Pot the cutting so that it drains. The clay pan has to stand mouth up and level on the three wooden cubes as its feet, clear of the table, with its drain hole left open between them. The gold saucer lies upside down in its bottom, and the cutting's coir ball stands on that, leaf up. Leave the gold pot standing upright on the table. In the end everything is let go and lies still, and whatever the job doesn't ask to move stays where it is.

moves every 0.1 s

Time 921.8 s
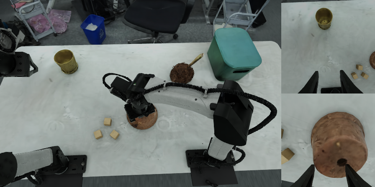C562 R495666310498600502591501541058 L404612331501588548600499499039

R494512502
R494513502
R495514502
R495513502
R495513502
R495513502
R495513502
R495513502
R495513502
R495513502
R495514502
R496507501
R497501500
R498495500
R498488500
R498482500
R499476499
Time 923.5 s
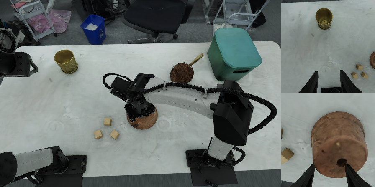C562 R495665310499600502591500541058 L404612331501588548600499499039

R496480500
R495487501
R494492501
R494494502
R492496502
R491499503
R490499503
R491499503
R491499503
R491499503
R491499503
R491499503
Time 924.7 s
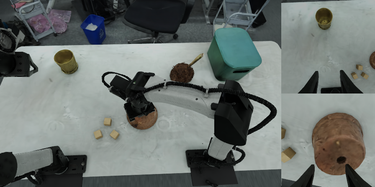C562 R494664310498600502591501541058 L404612331501588548600499499039

R491499503
R493500502
R496500500
R497500499
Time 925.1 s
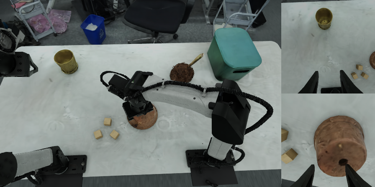C562 R493664311498600502591501541058 L404612331501588548600499499039

R498500499
R498500499
R498500499
R498500499
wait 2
R498501499500500501500
R497502500500501502500
R498506500
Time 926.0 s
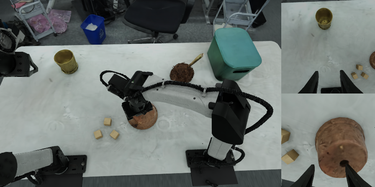C562 R492664312496600503591502542058 L404612331501588548600499499039

R499509500
R501512499
R504515497
R506518496499501497500
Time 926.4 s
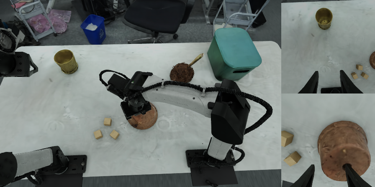C562 R490665312494600504591504542058 L404612331501588548600499499039

R508519496498501497500
R507516496498501497500
R507512496498501497500
R507512496499501497500
R507512496499501497500
R507512496499501497500
R508512496498501497500
R508512496498501497500
R507512496498501497500
R507512496498501497500
R506505496498501497500
R505499497499501497500
R503493497499501497500
R501486499
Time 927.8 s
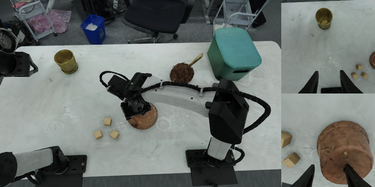C562 R489666313494600504591504542058 L404612331501588548600499499039

R501481499
R502477498498501498500
R509487495498501496500
R513496493497501496500
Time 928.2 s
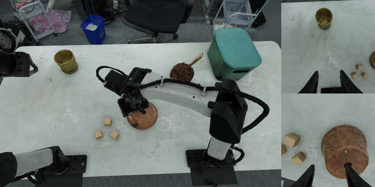C562 R487661314492600505591505542058 L404612331501588548600499499039

R516503491497501495500
R517505491497501495500
R518507490498501496500
R517506491498501497500
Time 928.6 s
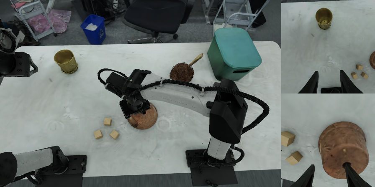C562 R490664312496600503591503542058 L404612331501588548600499499039

R514502493
R508496496
R505493497
R504491497
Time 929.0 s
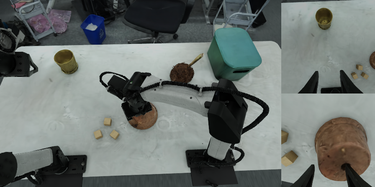C562 R491666312498600502591501542058 L404612331501588548600499499039

R505491497
R505491497
R504491497
R502492498
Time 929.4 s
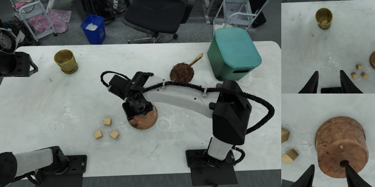C562 R492664311496600503591503542058 L404612331501588548600499499039

R502496499
R502500499
R502502499
R502502498
R502502499
R502501499
hold
hold
R501501499
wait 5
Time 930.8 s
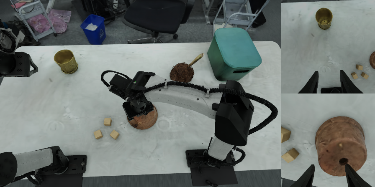C562 R492663311495600503591503541058 L404612331501588548600499499039

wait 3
R501503500500500498500
R502506500
R502509500
R502512501
R500514501
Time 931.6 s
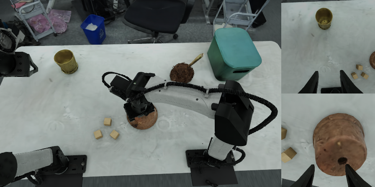C562 R494665310498600502591501541058 L404612331501588548600499499039

R497514502
R494514504
R493515505
R492513505
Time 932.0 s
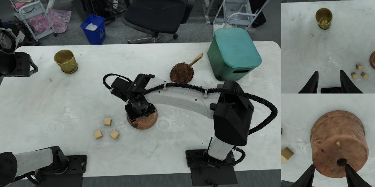C562 R495666310499600501591501541058 L404612331501588548600499499039

R493513505
R493513504
R493513504
R493513504
R494513505
R494513505
R493513504
R493513504
R492512504
R491512505
R490511506
R488511506
R487511507
R486510507
R485510508
R484509508
R484509508
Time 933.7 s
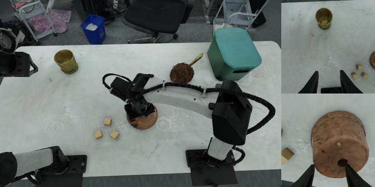C562 R495666310499600501591500541058 L404612331501588548600499499039

R483509508
R482508509
R480508509
R480508509502500503500
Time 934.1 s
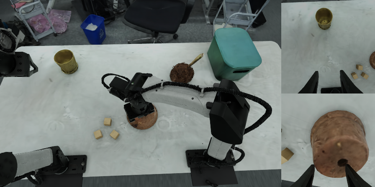C562 R494666310501600500591499541058 L404612331501588548600499499039

R481508509503500503500
R482507508503500503500
R483507508503500503500
R483507508503500503500
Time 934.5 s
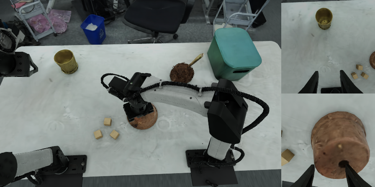C562 R494666310501600500592499540058 L404612331501588548600499499039

R483507508503499503500
R485507507503499503500
R486507506503499504500
R487506506503499504500
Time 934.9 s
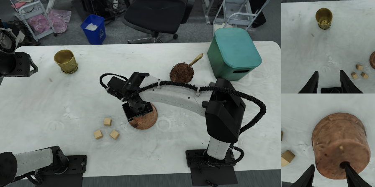C562 R493667311502600500592499540058 L404612331501588548600499499039

R487507506503499504500
R485506507503499504500
R484506507502499504500
R483506508503499504500
R483506508502499504500
R486501508502499503500
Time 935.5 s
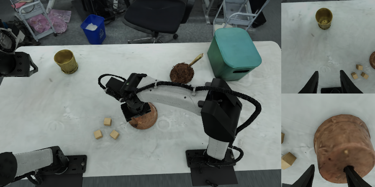C562 R491668311501600500592499540058 L404612331501588548600499499039

R485500509503499503500
R486500508503499504500
R488500507503499504500
R488500507503499504500
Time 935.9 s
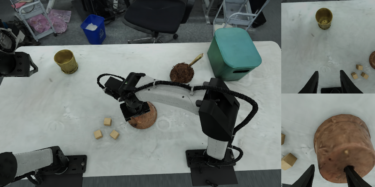C562 R491668311502600500592498539058 L404612331501588548600499499039

R488500507503499504500
R488500507503499504500
R489500507503499504500
R490500506503499504500
R491500505502499504500
